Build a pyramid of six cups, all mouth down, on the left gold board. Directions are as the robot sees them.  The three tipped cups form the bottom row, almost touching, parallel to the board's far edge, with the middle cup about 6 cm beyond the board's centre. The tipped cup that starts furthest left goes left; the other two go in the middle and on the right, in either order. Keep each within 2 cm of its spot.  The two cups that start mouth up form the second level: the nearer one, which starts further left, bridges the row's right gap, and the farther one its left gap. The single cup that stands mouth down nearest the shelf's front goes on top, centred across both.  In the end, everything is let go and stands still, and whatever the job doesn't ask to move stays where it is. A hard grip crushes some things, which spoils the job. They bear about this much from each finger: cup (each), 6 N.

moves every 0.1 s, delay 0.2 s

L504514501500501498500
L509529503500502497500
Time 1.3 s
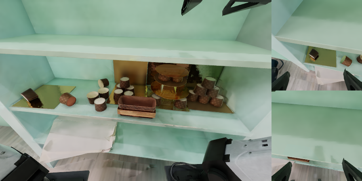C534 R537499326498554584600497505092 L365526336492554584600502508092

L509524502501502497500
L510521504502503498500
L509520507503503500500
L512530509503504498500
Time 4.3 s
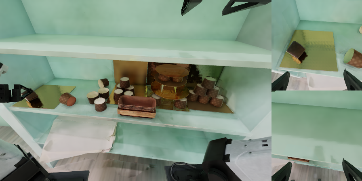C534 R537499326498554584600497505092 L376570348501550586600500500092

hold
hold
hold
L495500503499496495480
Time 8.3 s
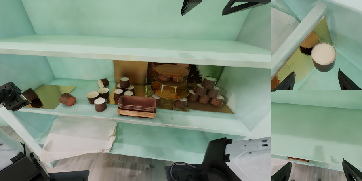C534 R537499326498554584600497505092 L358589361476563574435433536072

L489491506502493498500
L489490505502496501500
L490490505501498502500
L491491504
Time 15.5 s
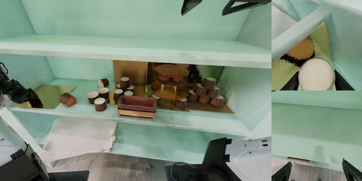C534 R537499326498554584600497505092 L352593369473576559425445537057

L506484497516502504500
L505481496516502504500
L505480496514503508500
L507481497512504511500
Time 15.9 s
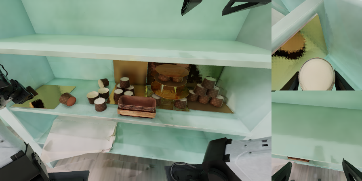C534 R537499326498554584600497505092 L353589370467562571431433528057

L509488497507505514500
L510493498502506516500
L510499499496507518500
L510500501493508520500
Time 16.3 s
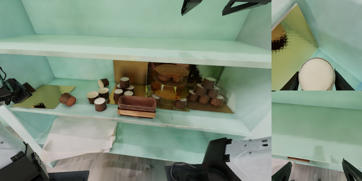C534 R537499326498554584600497505092 L354584370461548579443420520057

L508496503492508524500
L505491503491508526500
L503493502490508526500
L502494502489507526500
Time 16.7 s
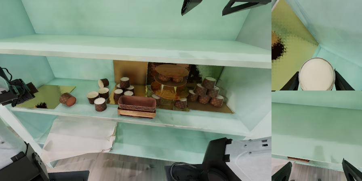C534 R537499326498554584600497505092 L357584372458543580462412528057

L499491505489507526500
L497489507489508527500
L495489508489508527500
L494490508489508527500
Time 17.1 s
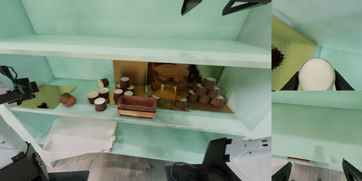C534 R537499326498554584600497505092 L358582374454540579487409538057

L494493509488508526500
L494496510487508526500
L493498510487508526500
L493501510486508525500
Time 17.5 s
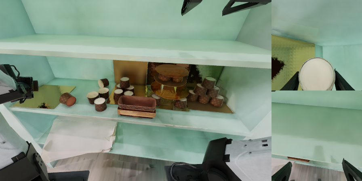C534 R537499326498554584600497505092 L358579376451537579512413547057

L492503509486508525500
L492502510486508525500
L492502510486508525500
L492502511486508525500
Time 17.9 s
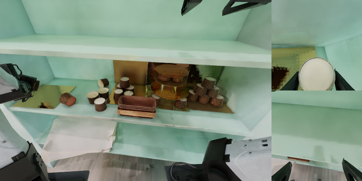C534 R537499326498554584600497505092 L357579378450535579535424555057

L492501511486508525500
L492501511486508525500
L492502510486508525500
L492503510486508525500
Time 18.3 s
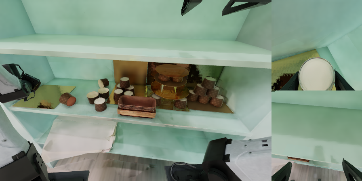C534 R537499326498554584600497505092 L356579380448533579555442560057

L493505509485508525500
L494505509485509524500
L494505509485509524500
L494504509485509525500
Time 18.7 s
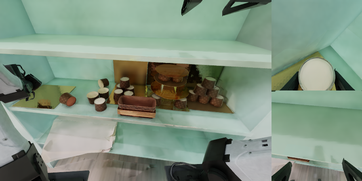C534 R537499326498554584600497505092 L355580382447531579570464561057

L493504510486508525500
L493504510486508525500
L494504508489506518500
L495503506493504511500
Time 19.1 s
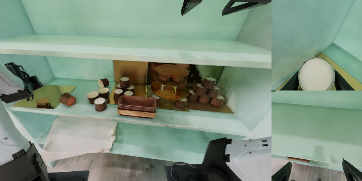C534 R537499326498554584600497505092 L354581384447529580581489558057

L496502505496502506500
L497503504498501504500
L497504504498501503500
L497504504
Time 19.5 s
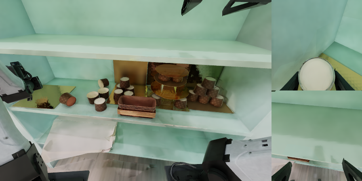C534 R537499326498554584600497505092 L353581385447528580583498556057

L498503503
L499501502
hold
hold
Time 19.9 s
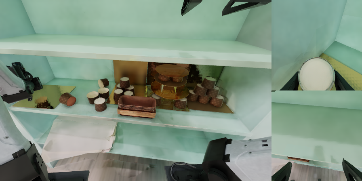C534 R537499326498554584600497505092 L353582385447528580583501555057

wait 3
L498500510
L496500519501500500500
L499506524
L503513521
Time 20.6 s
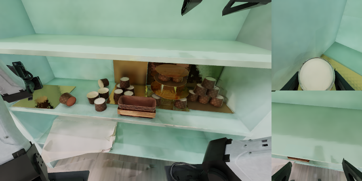C534 R537499326498554584600497505092 L352581389447527580584501555057

L503514513
L501512510499499498500
L499508509
L499506507
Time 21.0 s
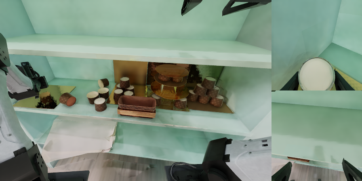C534 R537499326498554584600497505092 L353585395448528581584502554057

L500510506
L500509505
L499508504
L499507502
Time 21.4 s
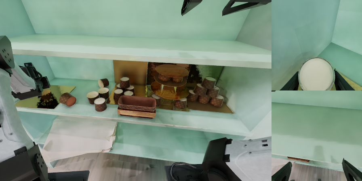C534 R537499326498554584600497505092 L353588398448528580584503554057

L499508500500498498500
L499506499
L499503500
hold
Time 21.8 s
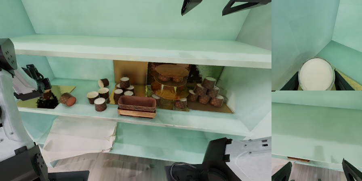C534 R537499326498554584600497505092 L353590398448530580584503554057

hold
hold
L499501500
L499503500
L500502500
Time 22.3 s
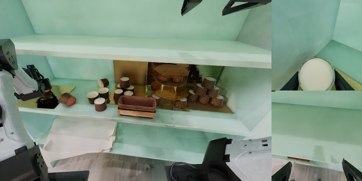C534 R537499326498554584600497505092 L353591399447530580584502555057

hold
hold
hold
hold
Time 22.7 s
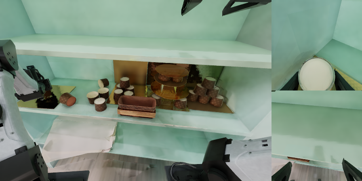C534 R537499326498554584600497505092 L353592399447530579583501555057

hold
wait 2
L500500499501500500514
L500500499501500500514
L500502499500500500507
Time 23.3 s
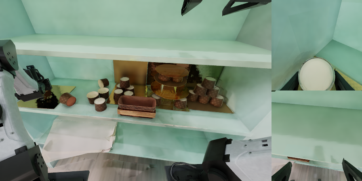C534 R537499326498554584600497505092 L353591399447529580583501555063

L500503499
L500503499
L500503499
L505493492
L509482486501500501500
L516476476
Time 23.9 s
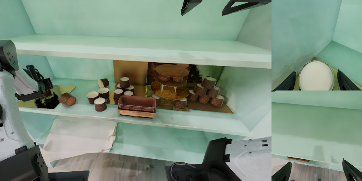C534 R537499326498554584600497505092 L353591399447529580583501555070

L518461473504500502500
L522455472505499501500
L526459471505498498500
L525467474504497497500
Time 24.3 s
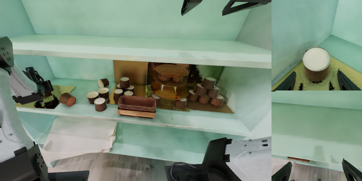C534 R537499326498554584600497505092 L359588390447531579583501556070

L528473476504495495500
L531478474504493492500
L532482473504491490500
L532483473505490489500
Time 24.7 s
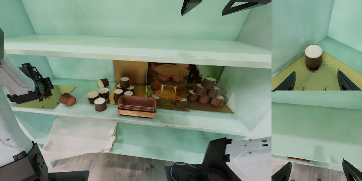C534 R537499326498554584600497505092 L369582382447533578581495558070

L532484472506489489500
L531486472506489489500
L532488473506488488500
L533489473506488488500
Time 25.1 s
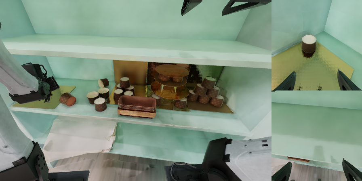C534 R537499326498554584600497505092 L381580375445537575576485563070

L531490474506488489500
L531492475506488490500
L532495475505488490500
L531497476504489491500
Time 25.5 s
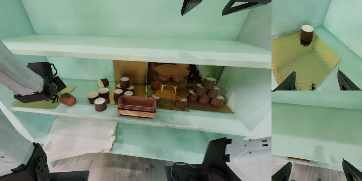C534 R537499326498554584600497505092 L393578369444542571568474569070

L530499478503490491500
L530501480501491490500
L523501484501492492500
L518503486501493493500
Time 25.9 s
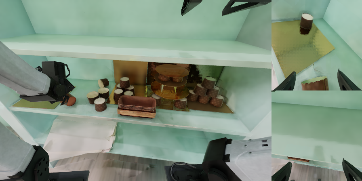C534 R537499326498554584600497505092 L406581364445549567561470573070

L513505487500493494500
L512506487499495495500
L510503490500496496500
L507501492501496497500
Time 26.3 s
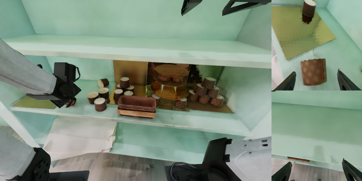C534 R537499326498554584600497505092 L413585360446556563556468576070

L505501493500497498500
L504501493500497498500
L504502494499498498500
L504502494
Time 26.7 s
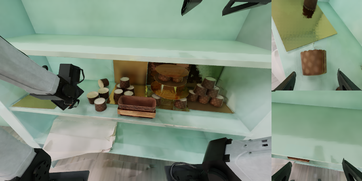C534 R537499326498554584600497505092 L416587359447559561554467578070

L504502495499498498500
L504503495498499498500
L502501496
L501499498
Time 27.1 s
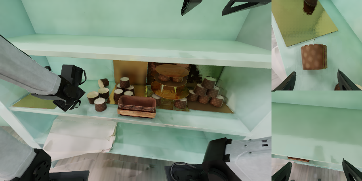C534 R537499326498554584600497505092 L418588358448561560552467579070

L501498499
L500498499
L500498499
L500498499
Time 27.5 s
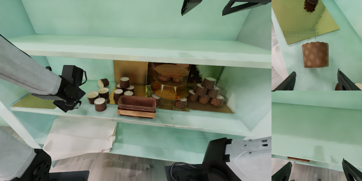C534 R537499326498554584600497505092 L418588358448561560552467579070

L500497499
L500496500
L500496501
L500495502
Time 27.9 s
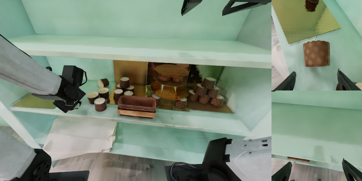C534 R537499326498554584600497505092 L418589357449562559552468579070

L499495501
L499496501
L499496502
L499498501
L499498501
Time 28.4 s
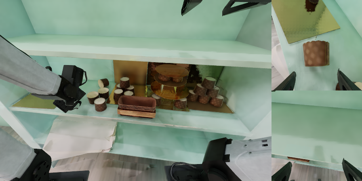C534 R537499326498554584600497505092 L418589357448562559552468579070

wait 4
L498500507498500496500
L496499514496500492500
L496503515496501490500
L497512510494502488500
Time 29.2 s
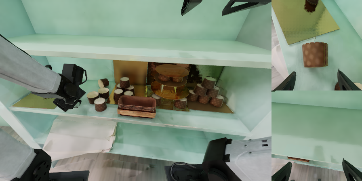C534 R537499326498554584600497505092 L417586359449563559551468580070

L499521503492503488500
L500521503492504489500
L501519504494504490500
L501517504495504491500
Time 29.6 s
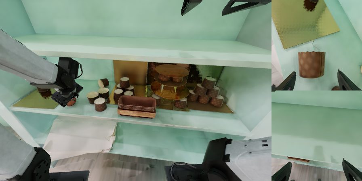C534 R537499326498554584600497505092 L415587362454569555548467581070

L501519501494503492500
L502520499493503493500
L502520498494503494500
L501518499495503495500
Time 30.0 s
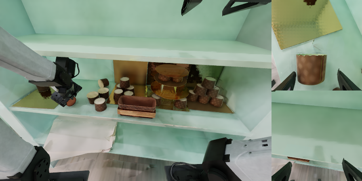C534 R537499326498554584600497505092 L414589363459574554546466582070

L501517500496503496500
L500518502496503497500
L500517504497503497500
L500514503498503498494
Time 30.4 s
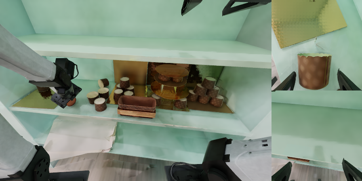C534 R537499326498554584600497505092 L413592363461576552545467583070

L501511502498503498494
L502510501498503498500
L502510500497503498500
L502510500497502498500
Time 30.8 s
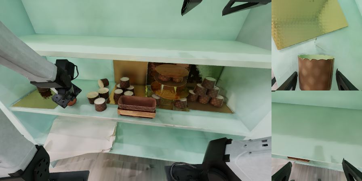C534 R537499326498554584600497505092 L413593364461576552546467582065

L502510500497502498500
L501509499498502498500
L501505500
L501502500
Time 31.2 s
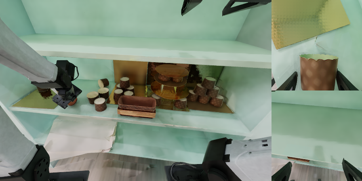C534 R537499326498554584600497505092 L413595364463577551546468583065

L501502499
hold
hold
hold
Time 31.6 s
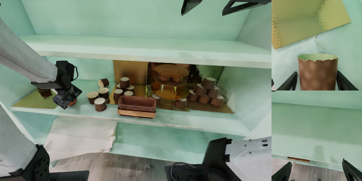C534 R537499326498554584600497505092 L413595364464578552547467582065

hold
L500501499
L500502498
L500501499
L500501498
L500502498
L500502498
L500502498
L500501498
L500501498
L500501498
L500501498
L500502498
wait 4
L500500500500500500494
L500500500500500500494
hold
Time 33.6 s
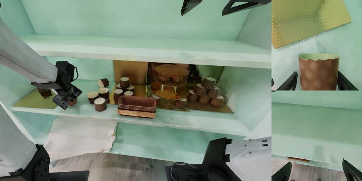C534 R537499326498554584600497505092 L414596364464578551547467582062

hold
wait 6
L500500500500500500505
L500500500500500500505
hold
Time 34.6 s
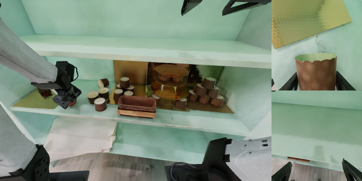C534 R537499326498554584600497505092 L414596364464578551547467582061

hold
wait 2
L500500500500500500494
L500500500500500500494
hold
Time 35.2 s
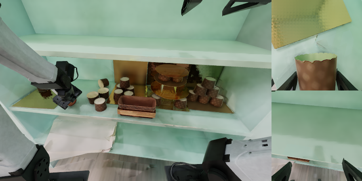C534 R537499326498554584600497505092 L414596364464578551547467582061

hold
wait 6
L500493499504500501500
L500487498508500501500
L500483496512500502500
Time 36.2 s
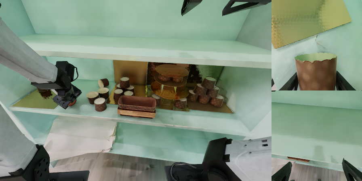C534 R537499326498554584600497505092 L413596364464577552547467582059

L500479496515500502500
L499474501517503503500
L499472504517506505500
L499476505510513507500
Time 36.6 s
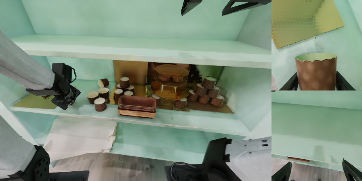C534 R537499326498554584600497505092 L413591362462568563548456576059

L501483504503520509500
L501485508500524511500
L503484513499527513500
L505486511497528513500
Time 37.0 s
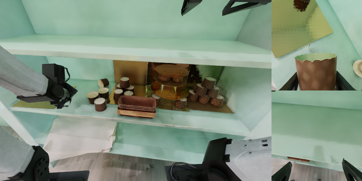C534 R537499326498554584600497505092 L411587363466561572559455567059

L506485510497529513500
L506486509497529513500
L505484511499530514500
L505483512500530514500
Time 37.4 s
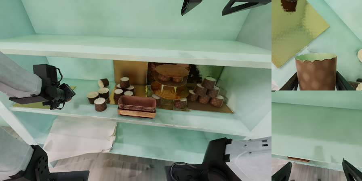C534 R537499326498554584600497505092 L411589362476564573577467554059

L505484511500530514500
L505486510500530513500
L504487510500530513500
L505488510500531513500
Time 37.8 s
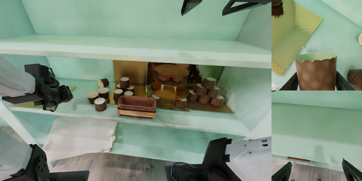C534 R537499326498554584600497505092 L411589362487566574591479535059

L505489510501531514500
L505489509502531514500
L504489509502531514500
L504489509503531513500
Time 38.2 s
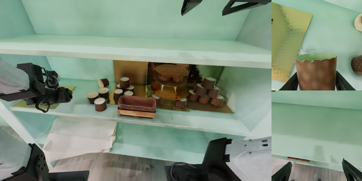C534 R537499326498554584600497505092 L411590361499569573599491511059

L504488510504530513500
L504488510505530514500
L504488510505530514500
L503488510505530514500
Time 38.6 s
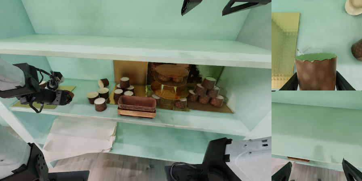C534 R537499326498554584600497505092 L411591360509572569599502485059

L502487511506529515500
L502487511506529515500
L503489510505529515500
L503492509505528514500
